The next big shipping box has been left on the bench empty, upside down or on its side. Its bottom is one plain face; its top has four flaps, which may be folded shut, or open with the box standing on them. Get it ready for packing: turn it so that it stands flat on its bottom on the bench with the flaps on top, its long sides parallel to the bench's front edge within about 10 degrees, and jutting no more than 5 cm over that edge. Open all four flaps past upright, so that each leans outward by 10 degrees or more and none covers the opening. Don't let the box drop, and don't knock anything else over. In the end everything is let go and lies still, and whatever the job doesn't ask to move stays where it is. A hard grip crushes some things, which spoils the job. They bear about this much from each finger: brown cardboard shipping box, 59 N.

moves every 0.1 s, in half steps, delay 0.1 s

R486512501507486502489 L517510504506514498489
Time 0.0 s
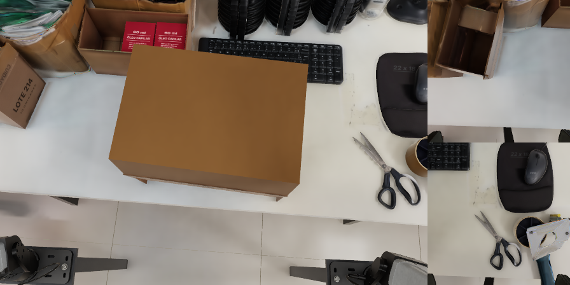C573 R599652308503589546600500494092 L386654319502590545600500495092

R473522502512472504489 L533522507513528495489
R457528500517460506484 L550526508519542493484
R445522496524454506489 L564520505522548491489
R437524497526452507484 L575520505524552491484
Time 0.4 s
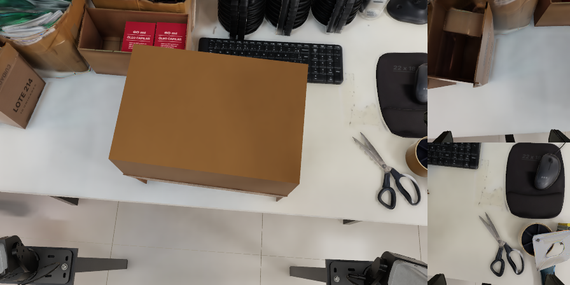C573 R595659308495586551600501509072 L391660321510587548598499481072

R432528496524450508489 L579526506524554489489
R428532498523450508484 L584530506524554489484
R423532500523448508489 L586530505524554489489
R420532499524448508484 L587528503523554487484
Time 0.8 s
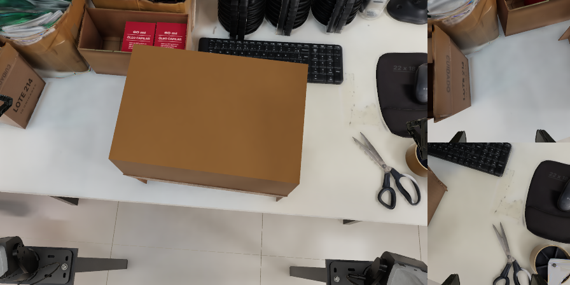C573 R587666309481580557595501530051 L402668323527581553590498457051

R419532497525448510489 L586526501523554487489
R421530496523448510484 L586526501523554487484
R423530495523448510488 L585526499524554489489
R425528495523448510484 L583524498525552488484
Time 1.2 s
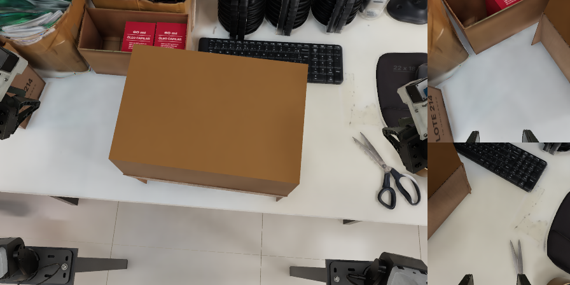C573 R577674309465573558585500552029 L414675325544574551576499435030

R424526493525448510489 L580522497523552487489
R425522495525448510485 L577522494523552487485
R427522494525448510490 L578524496521554488490
R429520493523450510487 L575528495519554488486
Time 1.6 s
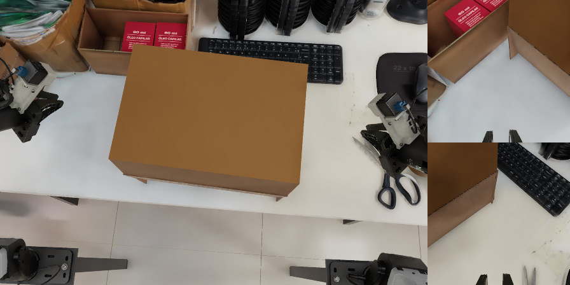C573 R568681310449566556571495571009 L424680326559565547559505419010

R431524493521448511491 L574528493521554488491
R432524492521448509500 L569522490523554487500
R434524491521448509500 L567520489521556488500
R439518492521448511500 L562514489523556487500
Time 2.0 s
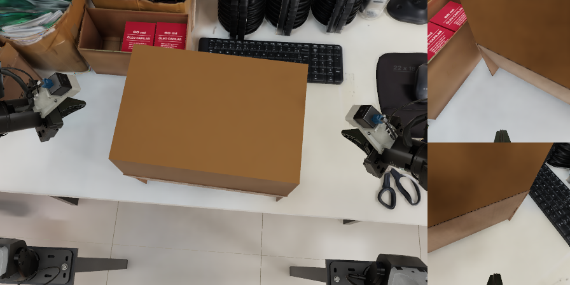C573 R559686310435559548552488585000 L434687326572559536538511408000

R443514492521448511500 L560512488525556486500
R447510490523448510500 L555504487527556485500
R451506491524450512500 L550500489527554485500
R462498491521462511500 L539486496525540486500
